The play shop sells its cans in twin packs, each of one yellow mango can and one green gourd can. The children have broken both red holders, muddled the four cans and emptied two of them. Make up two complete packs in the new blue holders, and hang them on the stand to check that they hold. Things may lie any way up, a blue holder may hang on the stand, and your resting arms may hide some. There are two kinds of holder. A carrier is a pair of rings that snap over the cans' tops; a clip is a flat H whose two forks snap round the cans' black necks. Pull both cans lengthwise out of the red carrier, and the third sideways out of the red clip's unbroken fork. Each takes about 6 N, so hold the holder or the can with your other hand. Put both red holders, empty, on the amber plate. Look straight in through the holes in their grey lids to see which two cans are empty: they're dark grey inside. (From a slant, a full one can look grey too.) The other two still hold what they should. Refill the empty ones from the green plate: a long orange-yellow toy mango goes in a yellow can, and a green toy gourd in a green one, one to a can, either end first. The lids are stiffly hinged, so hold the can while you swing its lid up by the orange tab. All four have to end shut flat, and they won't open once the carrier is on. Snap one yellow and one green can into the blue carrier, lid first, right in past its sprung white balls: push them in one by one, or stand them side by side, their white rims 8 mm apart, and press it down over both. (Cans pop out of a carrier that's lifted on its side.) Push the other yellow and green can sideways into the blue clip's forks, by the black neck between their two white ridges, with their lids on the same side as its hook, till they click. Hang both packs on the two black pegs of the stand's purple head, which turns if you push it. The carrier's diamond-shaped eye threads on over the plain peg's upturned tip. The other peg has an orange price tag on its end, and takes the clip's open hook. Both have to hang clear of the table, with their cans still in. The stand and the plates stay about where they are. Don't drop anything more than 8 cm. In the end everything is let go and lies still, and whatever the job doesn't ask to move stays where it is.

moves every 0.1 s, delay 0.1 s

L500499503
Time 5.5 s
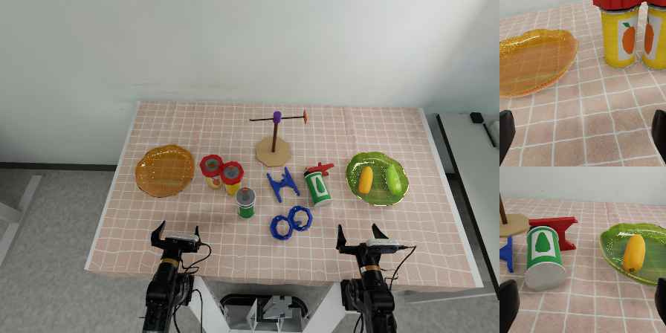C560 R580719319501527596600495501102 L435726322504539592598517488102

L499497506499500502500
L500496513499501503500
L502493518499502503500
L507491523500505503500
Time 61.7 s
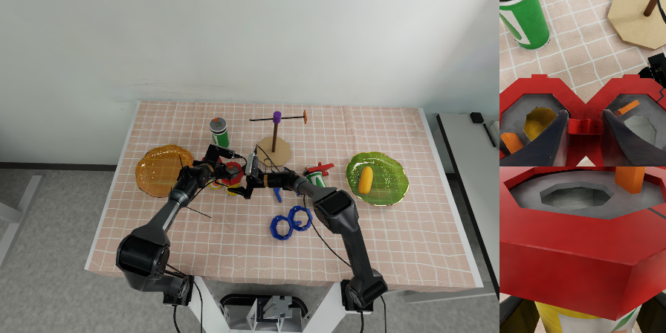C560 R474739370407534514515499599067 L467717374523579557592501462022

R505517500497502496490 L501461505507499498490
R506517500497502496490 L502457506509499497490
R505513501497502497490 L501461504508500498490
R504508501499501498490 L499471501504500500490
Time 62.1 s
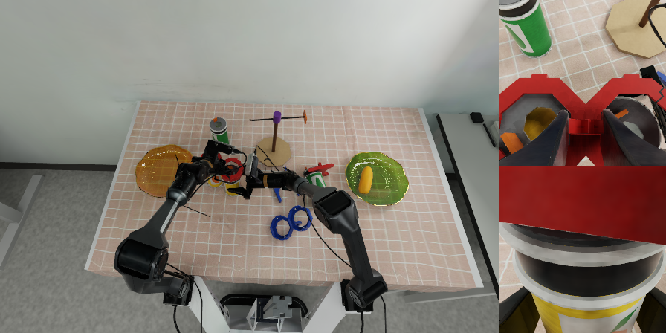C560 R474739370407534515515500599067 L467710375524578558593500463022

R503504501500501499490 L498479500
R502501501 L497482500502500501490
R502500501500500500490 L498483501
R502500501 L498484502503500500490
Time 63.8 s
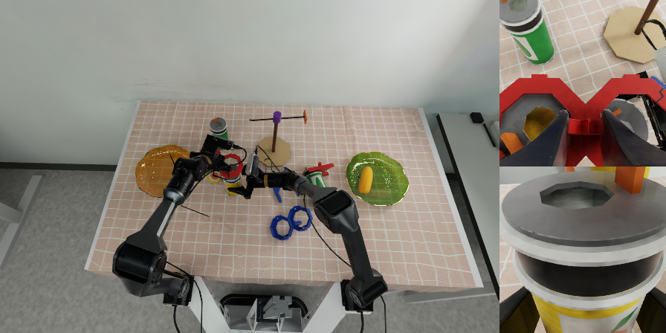C560 R474739370407534515516500599067 L467704374523578559592501462022

R500499500501500500526 L496507474496510503490
R512496498501500500521 L498513454493519504490
R523493497 L501519440490526504490
R533489492500499499500 L510518437491532502490
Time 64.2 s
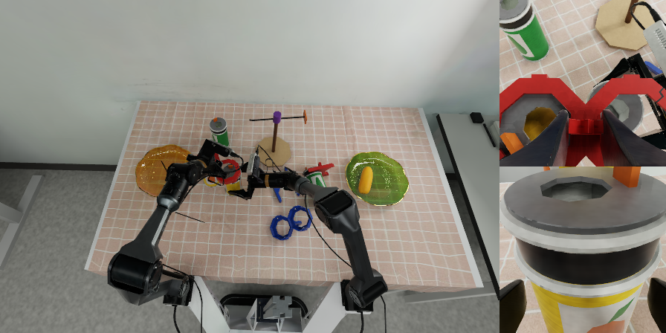C560 R475740370407534515516500599091 L466703369527578557588504453022

R536486487501497499500 L518514439494535500490
R540488472501493497500 L528512448496536498490
R543492459501489495500 L534511454497536497490
R541495451500487495500 L539511463497536496490
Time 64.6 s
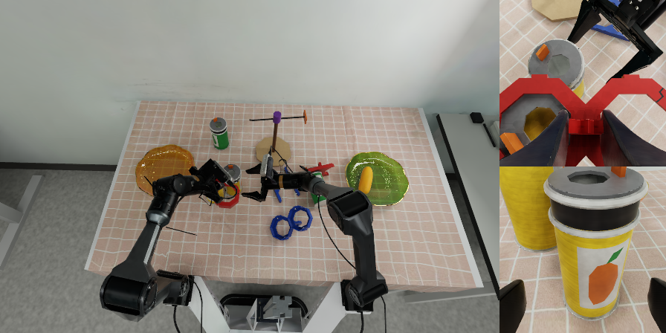C560 R490737365408538513514500599091 L470705349545581539562504421022

R539496449500487495500 L542510467497536496490
R530496457500489496500 L548511472497537496490
R522497465500491497500 L553512476497537496490
R511497479500495499500 L551512480497534495490
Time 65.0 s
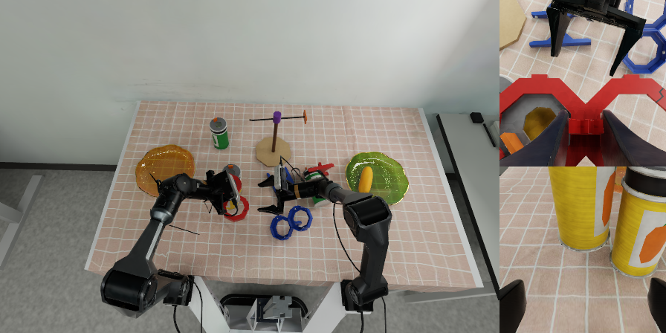C560 R502735350410544501501500600091 L482707341557579520528504404022

R504497489 L548513482497530495490
R500497495 L533521485496520496490
R499497497 L520528487496512497490
R499497497 L510528490495506498490
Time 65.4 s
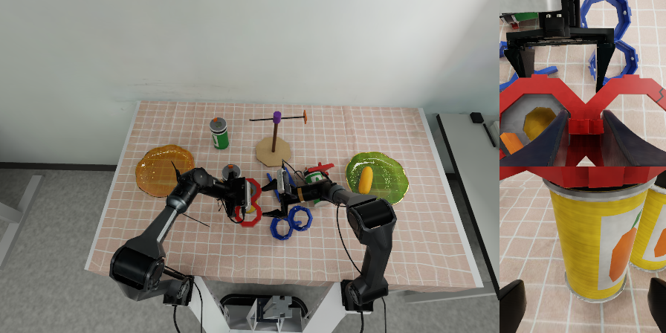C560 R504735347411545499498500600091 L494711338563577504499506400022

R498497497 L506526491494503498490
R498498498 L505518491494502498490
R499498499 L505512490494502498490
L505509490494502498490
